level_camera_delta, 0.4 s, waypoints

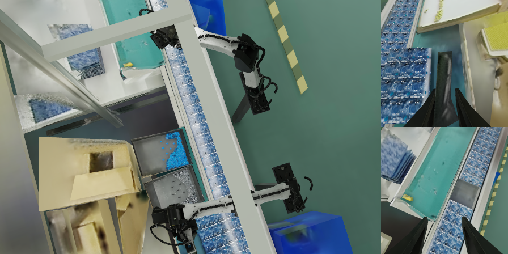R -127 1525 643, -37 82 44, 75 -3 67, 62. L -7 1623 -207, 23 71 -66, -95 0 -32, 34. Camera 1706, 0 99 16, 100 0 0

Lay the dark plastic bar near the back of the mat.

R500500500500500500501 L497515495500500499494
